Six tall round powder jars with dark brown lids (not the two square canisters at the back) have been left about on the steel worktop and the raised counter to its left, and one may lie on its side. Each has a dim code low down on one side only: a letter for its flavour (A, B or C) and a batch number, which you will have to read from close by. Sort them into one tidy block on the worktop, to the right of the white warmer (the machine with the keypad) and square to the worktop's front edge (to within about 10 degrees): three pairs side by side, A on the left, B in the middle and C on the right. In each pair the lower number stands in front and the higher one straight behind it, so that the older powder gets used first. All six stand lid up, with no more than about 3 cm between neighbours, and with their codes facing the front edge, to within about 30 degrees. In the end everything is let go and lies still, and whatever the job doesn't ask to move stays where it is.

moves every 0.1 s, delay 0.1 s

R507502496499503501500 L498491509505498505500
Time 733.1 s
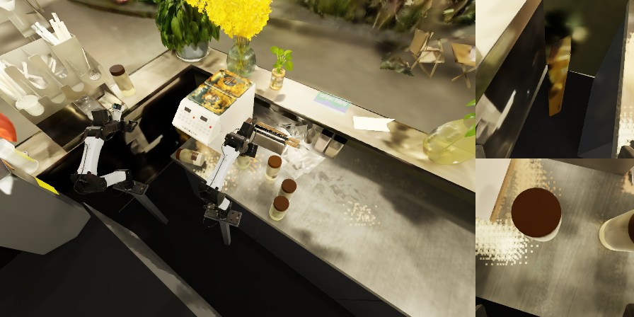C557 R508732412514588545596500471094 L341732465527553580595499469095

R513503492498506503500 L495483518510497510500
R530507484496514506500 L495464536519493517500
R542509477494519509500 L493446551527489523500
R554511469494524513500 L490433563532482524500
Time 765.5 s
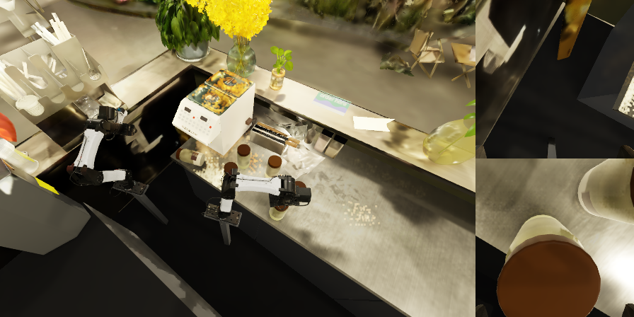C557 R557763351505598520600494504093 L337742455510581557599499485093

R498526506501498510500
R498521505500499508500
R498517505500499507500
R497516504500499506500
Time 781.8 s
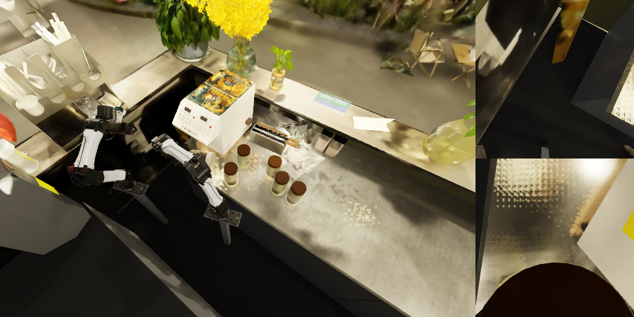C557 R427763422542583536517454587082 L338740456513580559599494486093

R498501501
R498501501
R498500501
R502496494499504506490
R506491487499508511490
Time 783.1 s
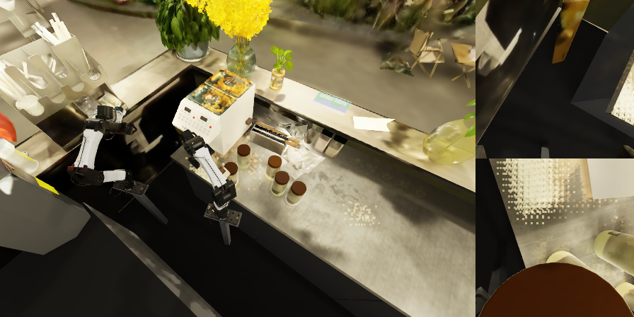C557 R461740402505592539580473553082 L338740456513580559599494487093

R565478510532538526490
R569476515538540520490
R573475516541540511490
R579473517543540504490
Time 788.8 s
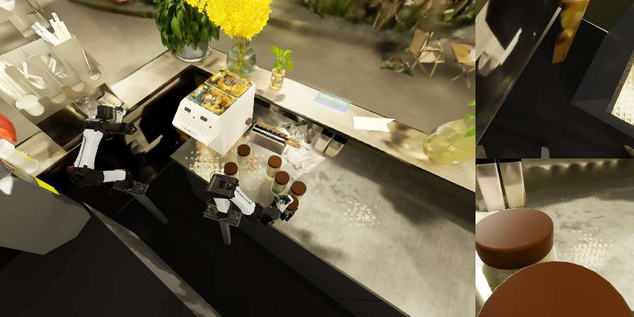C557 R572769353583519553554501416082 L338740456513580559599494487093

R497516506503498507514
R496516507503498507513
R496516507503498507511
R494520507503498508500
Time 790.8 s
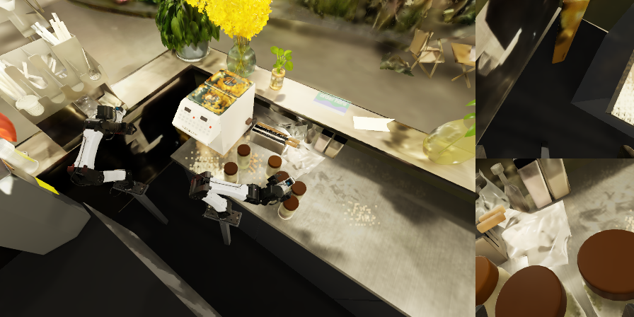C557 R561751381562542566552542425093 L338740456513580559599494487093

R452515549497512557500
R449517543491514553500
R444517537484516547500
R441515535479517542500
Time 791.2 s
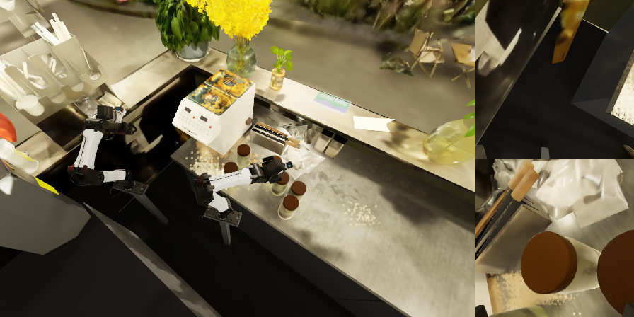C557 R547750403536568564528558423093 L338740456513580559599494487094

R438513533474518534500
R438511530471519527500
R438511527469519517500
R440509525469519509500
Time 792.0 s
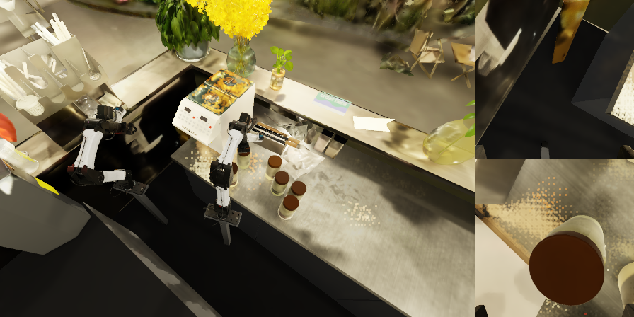C557 R505751437518594528507527404093 L338740456513580559599494487094

R496502492492509494500
R505501488494508495500
R508502487494507496500
R506502488494505497500
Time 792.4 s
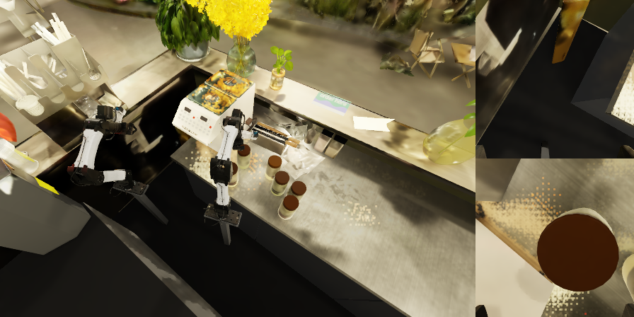C557 R503750438522594525503525403093 L338740456513580559599494487094

R505502489495504497500
R505502490495503498500
R504502491496502498500
R503502494497501499500
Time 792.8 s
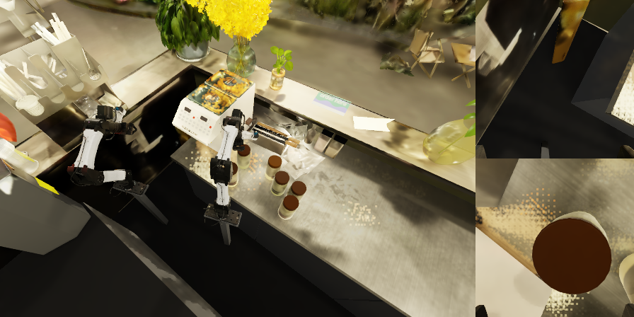C557 R504750437524595522501522403093 L338740456513580559599494487094

R502501496
R501501498
hold
hold
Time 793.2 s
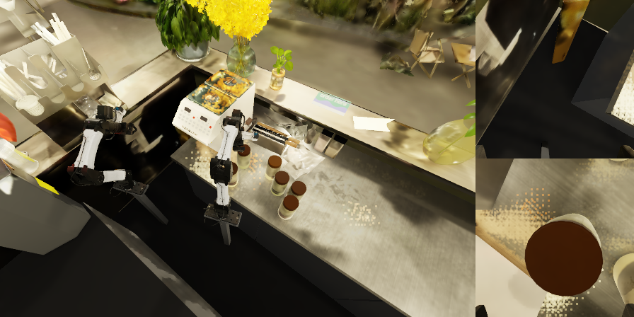C557 R505751436525595520501521402093 L338740456513580559599494487094

hold
R505515502495501501500
R509528503491503502500
R513544502486504503500
R516551499483505504500
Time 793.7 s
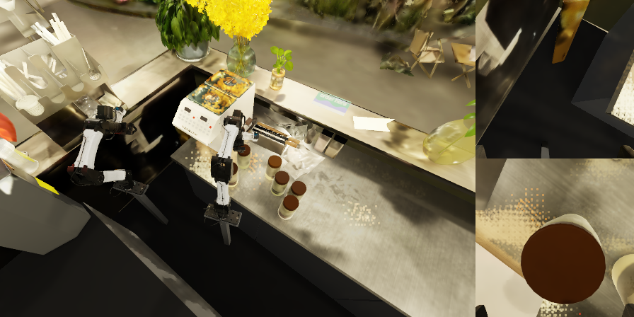C557 R506757437523596513499513401093 L338740456513580559599494487094

R513543496486504504500
R509532496489503503500
R505519496493502502500
R503512497496501501500
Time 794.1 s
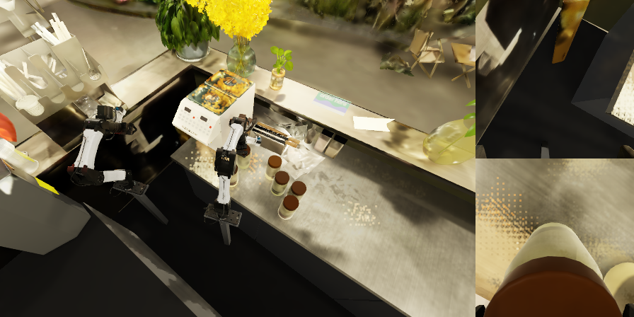C557 R509769436520598499495500400093 L338740456513580559599494487094

R502508497
R502505497
R502504497498501501468
R502504497499501501468
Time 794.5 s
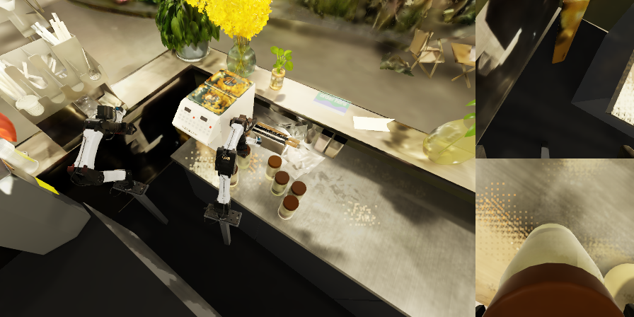C557 R510770437520598498495499400081 L338740456513580559599494487094

R501504497498501501481
R501504497498501501481
R501504497498501501481
R502487498503497499490
R502471499508494497490
R510462482508483498490
R518454465507471500490
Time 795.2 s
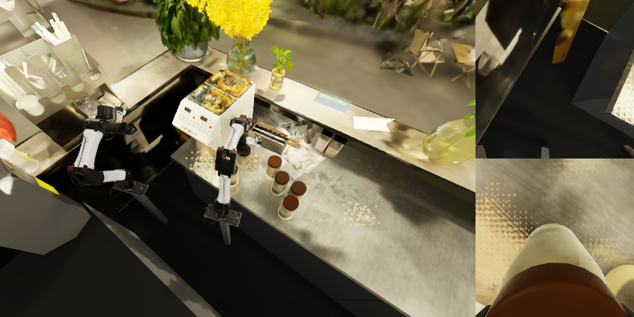C557 R511770436520598498498498400081 L338740456513580559599494487094

R524451448505459501490
R526453441504450501490
R521465441501444501490
R516476444498440502490
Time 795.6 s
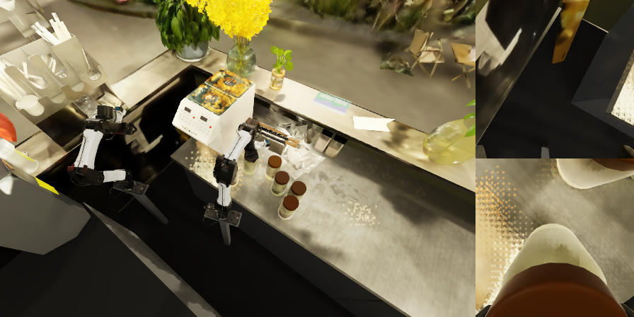C557 R522760416516599504531499405081 L338740456513580559599494487094

R513483448498438502490
R512485451500437501490
R512486453503438500490
R511486454504438499490
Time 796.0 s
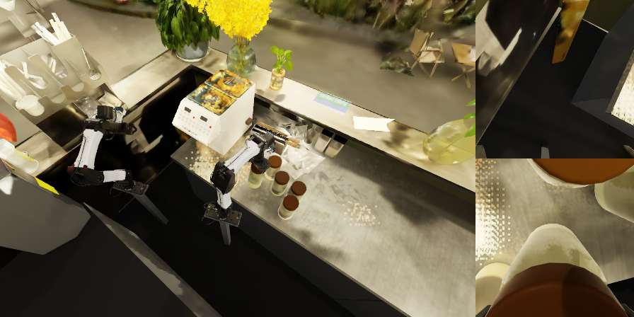C557 R530760396507600502572496431081 L338740456513580559599494487094

R511489457506438498490
R511492459507438497490
R513495464509438496490
R515496468511438494490
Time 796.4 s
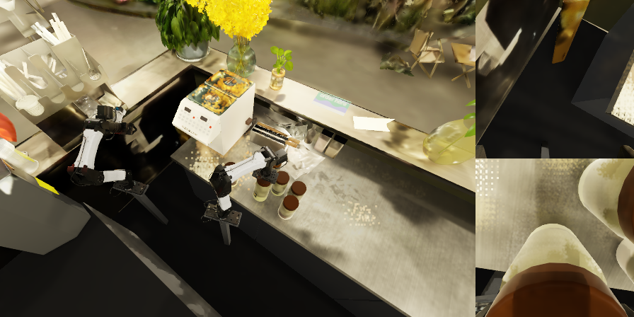C557 R537762378501600505596500472081 L338740456513580559599494487094

R516497477513443492490
R517499485514448491490
R513499496513460492490
R511499503512470493490
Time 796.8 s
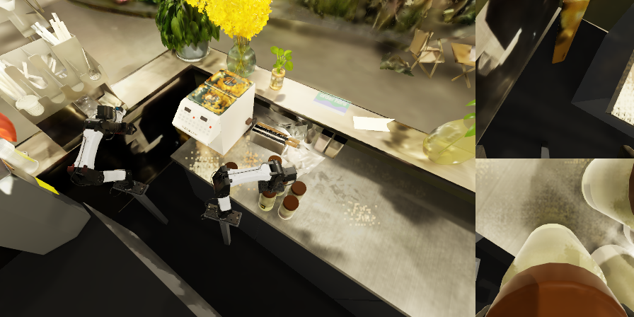C557 R542765366499599512599499514081 L338740456513580559599494487094

R506496509510480494490
R503492512509487495490
R501490513508491495490
R500490513508494496490
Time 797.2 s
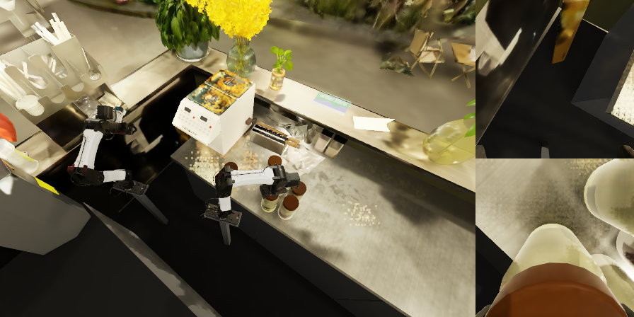C557 R544766365499599514596498527081 L338740456513580559599494487094

R500490512507496496490
R500490512507496496490
R500490510506497496490
R500491508505498497490
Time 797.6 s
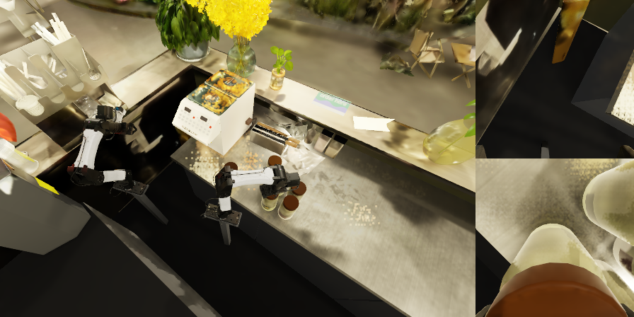C557 R544766367498598518596496529081 L338740456513580559599494487094

R500492505503499497490
R500493503502500497490
R501494502
R501496500
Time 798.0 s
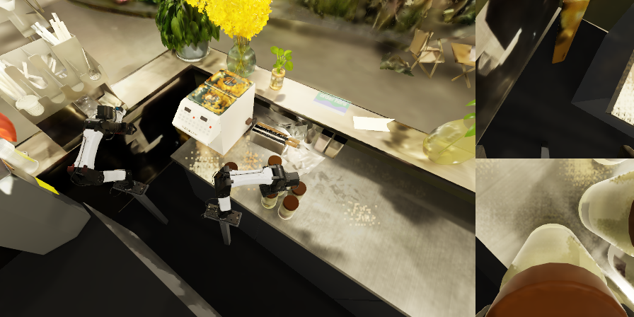C557 R543764368500598521595493530081 L338740456513580559599494487094

R502499500
R502499500
R502499500
R502499500
hold
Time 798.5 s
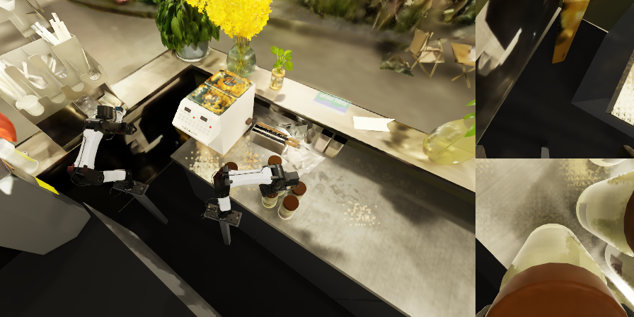C557 R544763368501598521595492530081 L338740456513580559599494487094

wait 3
R507508499499501503490
R514514498498501507490
R517521498498502510490
R515526498498501512490
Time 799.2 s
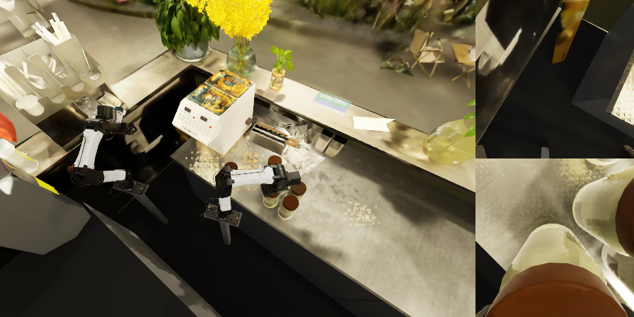C557 R548765369499598521595495530081 L338740456513580559599494487094

R506523497498501511490
R501516496498501509490
R499512497498501507490
R498513497498501507490
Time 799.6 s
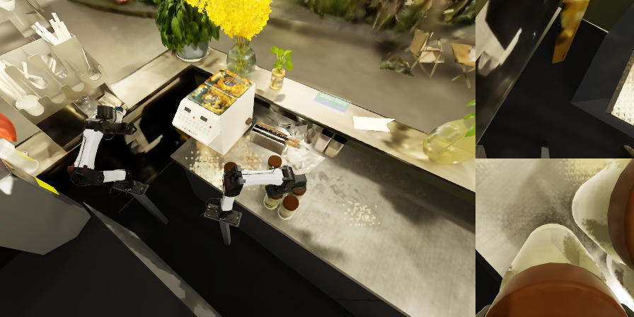C557 R551770369492598520596501530081 L338740456513580559599494487094

R497513497498501507514
R496513496498501507513
R496513496498501507512
R496513496498501507500
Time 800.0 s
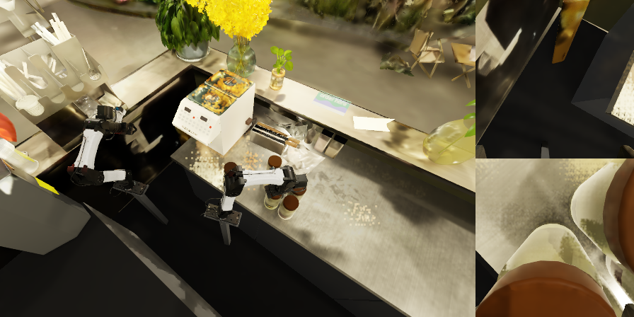C557 R551770369492598520596502529093 L338740456513580559599494487094

R495513496498501507500
R495513496498501507500
R497502494498501500500
R499489492499502494500
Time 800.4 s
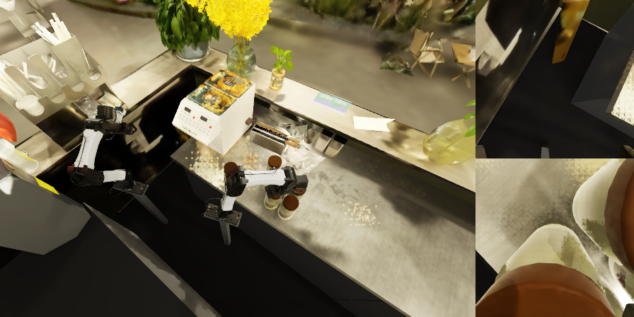C557 R551772369489597519596505529093 L338740456513580559599494487094

R500477491499502489500
R500468491500503485500
R499467494500503485500
R498470497500503487500
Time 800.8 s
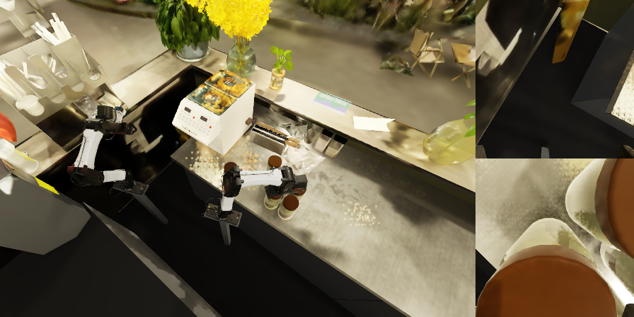C557 R551765367500598521596494526093 L338740456513580559599494487094

R500477510501505491500
R502481522502507494500
R504482543503512496500
R505481561504516498500
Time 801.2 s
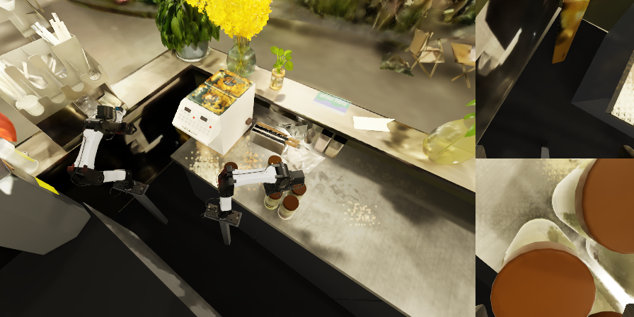C557 R551759372507597522597488521093 L338740456513580559599494487094

R507481575506523499500
R509484581507528501500
R509489575507529502500
R508490567507528501500
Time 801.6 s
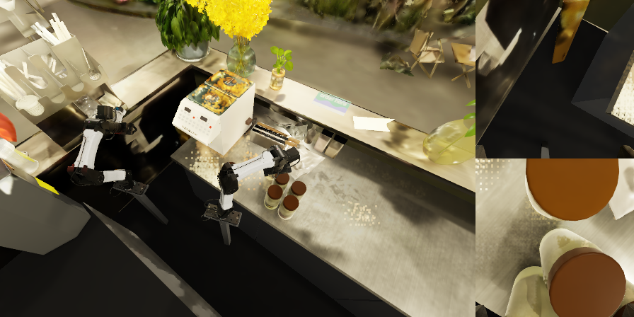C557 R551753399510596528599488505093 L338740456513580559599494487094

R507491547506523500500
R506491534505517499500
R507494518503511498500
R507496509502507497500
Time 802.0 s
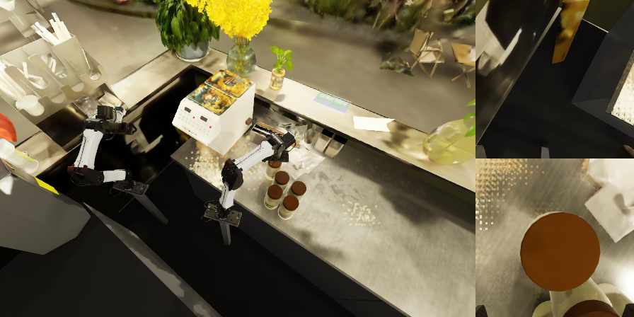C557 R551751411513594531599491487093 L338740456513580559599494487094

R506498504501504497500
R505499504500502497500
R505499504500501497500
R505499504500501496500
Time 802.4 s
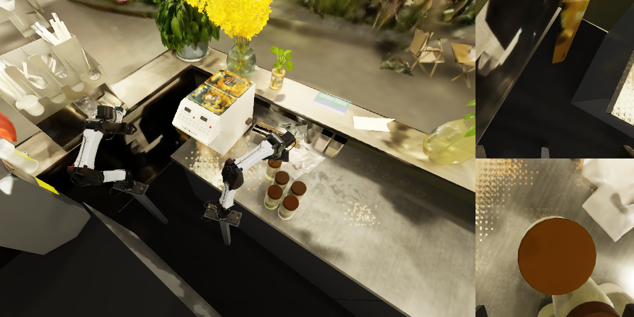C557 R552751411513594530598491484093 L338740456513580559599494487094

R504499503500500497500
R503499503
hold
hold
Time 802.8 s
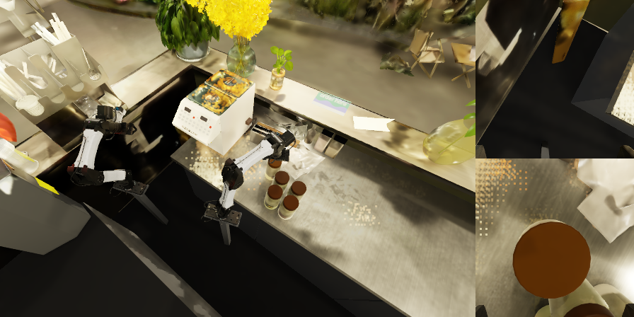C557 R553751412516594530598489484093 L338740456513580559599494487094

hold
hold
R502512505498499503500
R505523510496498505500
R505538513493498509500
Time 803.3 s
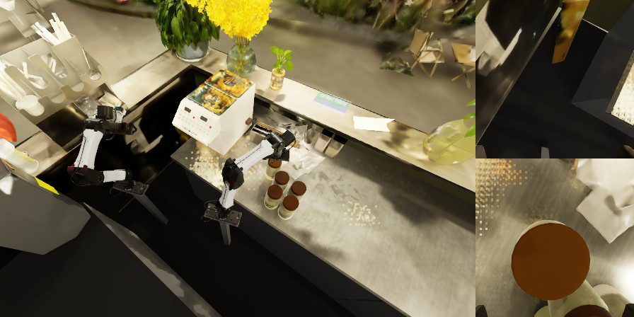C557 R553753413514595529598490484093 L338740456513580559599494487094

R504546514492497510500
R502538510493498509500
R501527506495499506500
R500514503497499504500
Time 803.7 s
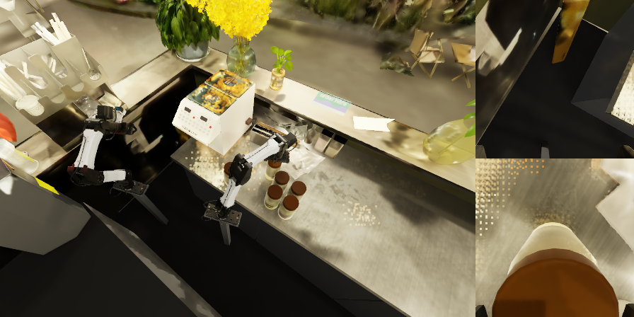C557 R555768417503598521599500487093 L338740456513580559599494487094

R499507501
R499503500
R498502499
R497502499499500502468
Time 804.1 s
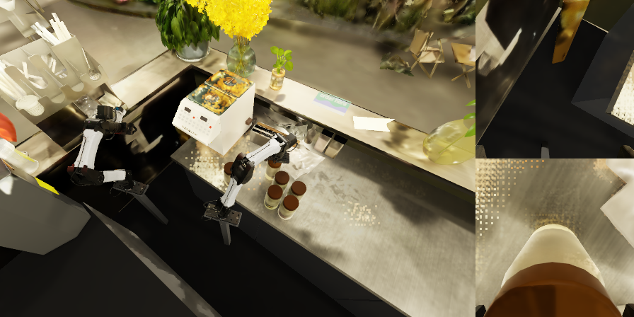C557 R555769418502598520599500487093 L338740456513580559599494487094

R497502499499500502468
R497502499499500502482
R498502498499500501482
R499502499499500501482
R499487502503500497490
R500473504507501494490
R493467502508506493490
R486462500509510494490
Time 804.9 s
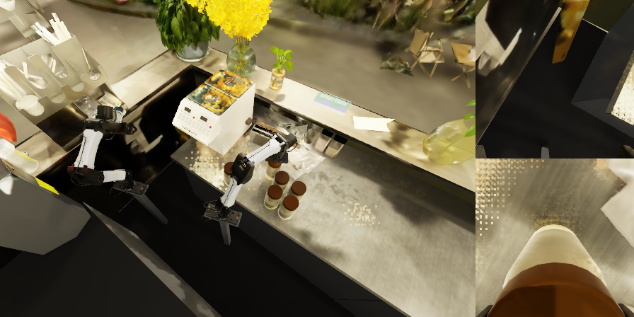C557 R555769418502598520599501486080 L338740456513580559599494487094

R472459490508522495490
R463456481508532496490
R457461462506549498490
R455469447504562499490
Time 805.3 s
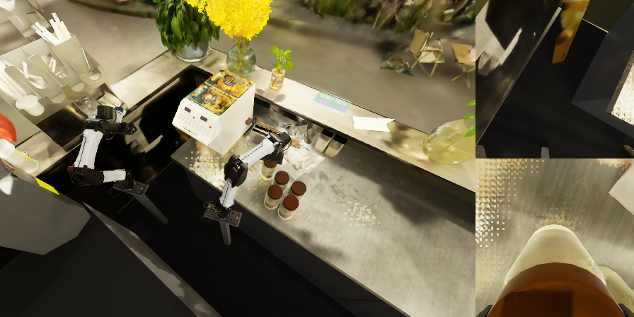C557 R543763413507598520593501462080 L338740456513580559599494487094

R462480437505572499490
R469488433506576498490
R479495441507570495490
R488499449508563492490
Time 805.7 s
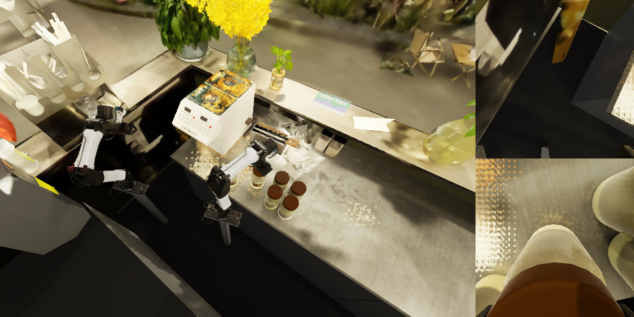C557 R529762394515598512550503413080 L338740456513580559599494487094

R497500463508547491490
R503499475507534490490
R509493488507521490490
R511490496506512490490
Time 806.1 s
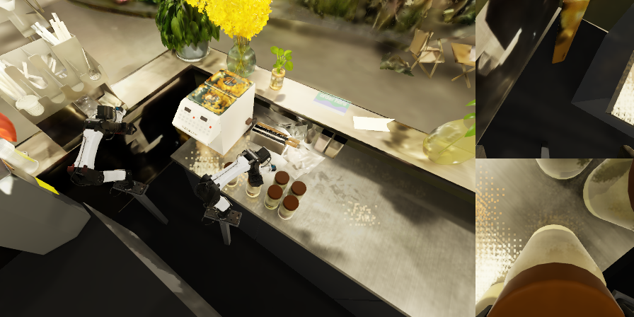C557 R525766384519598506514503401080 L338740456513580559599494487094

R512488499505507491490
R510488499504505491490
R509489498504504492490
R509489497504503492490
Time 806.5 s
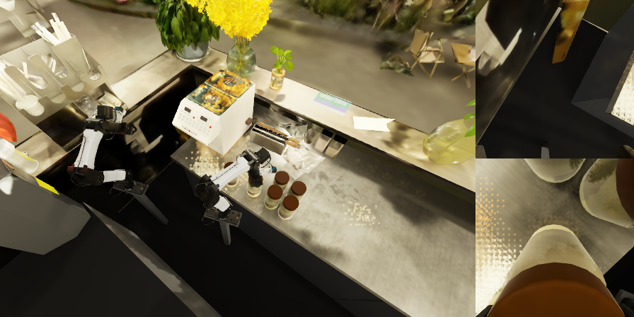C557 R526765384521597506510504401080 L338740456513580559599494487094

R508490498503502493490
R505493499502501495490
R503497500
R502499501
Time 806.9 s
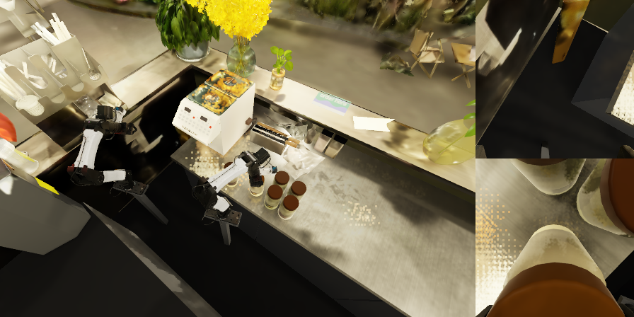C557 R527763383527596508508507401080 L338740456513580559599494487094

hold
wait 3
R498510494497501503490
R497520488494503507490
R496527488492503510490
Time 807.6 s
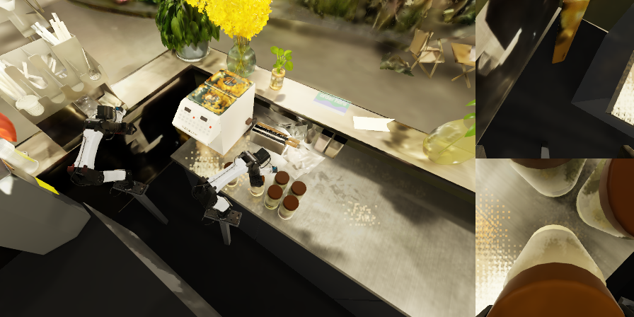C557 R528764382527596507506506400080 L338740456513580559599494487094

R497528490491503512490
R497523495492501511490
R497518496493500509490
R496515497494500508490
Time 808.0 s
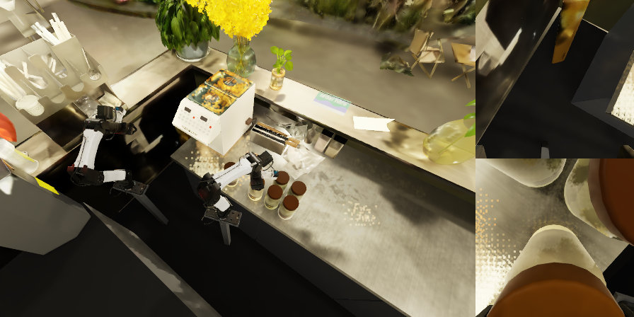C557 R528769381520598502504501400080 L338740456513580559599494487094

R497518498493500509490
R497518497493500509515
R496518496494500508515
R495518496494500507512
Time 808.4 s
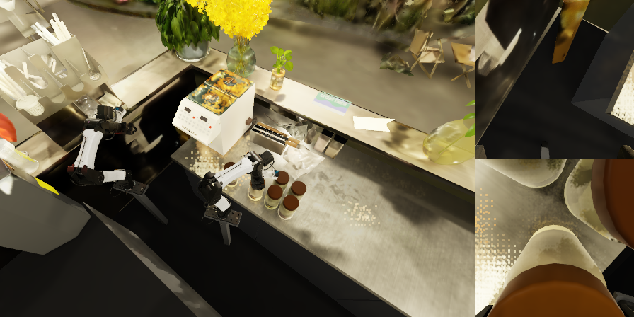C557 R530770382518598500503499400093 L338740456513580559599494487094

R492514494495500507500
R490511494495499507500
R489511494495499507500
R489499495499499502500
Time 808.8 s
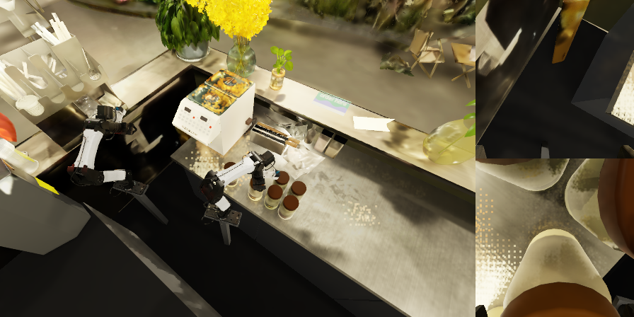C557 R530772382518598499503498400093 L338740456513580559599494487094

R491485498505499496500
R491473499508498491500
R490466500511498488500
R487470500510496489500
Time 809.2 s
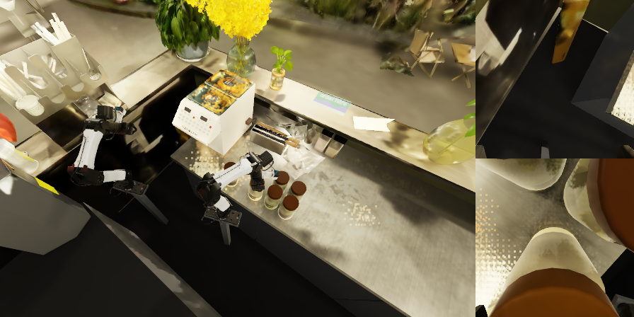C557 R528766380525597504503504400093 L338740456513580559599494487094

R484474501509494491500
R475480507506484492500
R467484513504475493500
R453488523502459494500
